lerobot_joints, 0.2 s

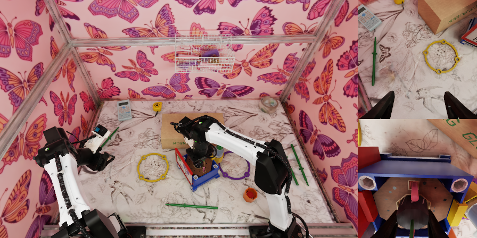R joints 46 118 104 -76 1 17, 275 -16 103, 0 -1 -100, 49 -87 1, 40. L joints 35 68 68 -72 36 61, 247 353 220, 54 -34 -77, -54 -84 0, 68. Camera -128 62 880, 64 1 -77, 0 -100 -1
{"right_j1.pos": 46.0, "right_j2.pos": 118.4, "right_j3.pos": 104.1, "right_j4.pos": -75.9, "right_j5.pos": 0.6, "right_j6.pos": 17.3, "right_grip.pos": 43, "left_j1.pos": 34.8, "left_j2.pos": 67.8, "left_j3.pos": 68.0, "left_j4.pos": -71.9, "left_j5.pos": 35.9, "left_j6.pos": 61.1, "left_grip.pos": 74}

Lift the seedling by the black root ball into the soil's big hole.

{"right_j1.pos": 45.6, "right_j2.pos": 117.6, "right_j3.pos": 100.9, "right_j4.pos": -73.0, "right_j5.pos": 0.0, "right_j6.pos": 17.4, "right_grip.pos": 42, "left_j1.pos": 34.8, "left_j2.pos": 67.8, "left_j3.pos": 68.0, "left_j4.pos": -71.9, "left_j5.pos": 35.9, "left_j6.pos": 61.1, "left_grip.pos": 74}
